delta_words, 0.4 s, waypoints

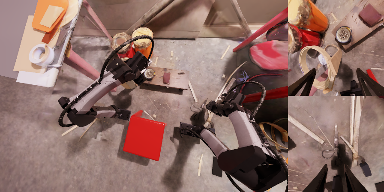R 427 697 40, 12 98 13, 80 -2 -60, 40. L -96 517 255, 2 89 45, 60 34 -72, 93. Camera 730, -10 98 19, 99 11 0

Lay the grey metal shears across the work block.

R right 17 down 96 away 22 tipnear 7 ccw 1 tipleft 7 close 1 L right 0 tipaway 0 close 1
